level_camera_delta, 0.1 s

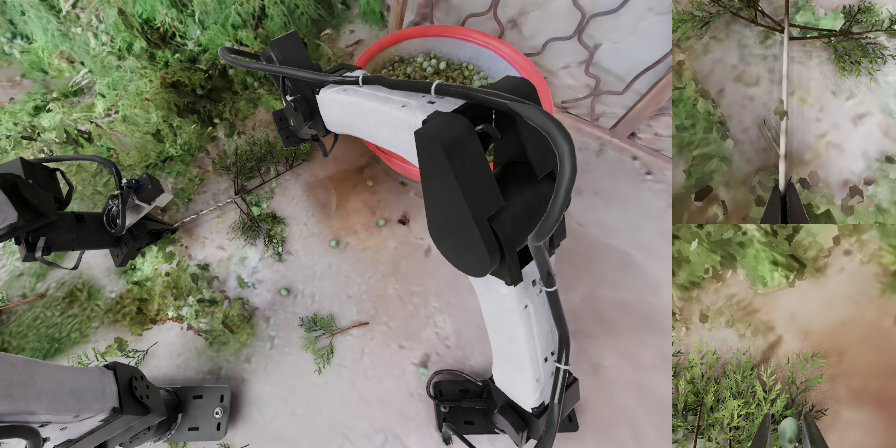R -71 511 433, -22 83 52, 92 -1 40, 18. L -297 535 230, 54 77 35, 56 -2 -83, 3. Camera 567, 0 91 41, 100 0 0

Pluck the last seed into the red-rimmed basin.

R499500500499500500493 L500500500500500500497
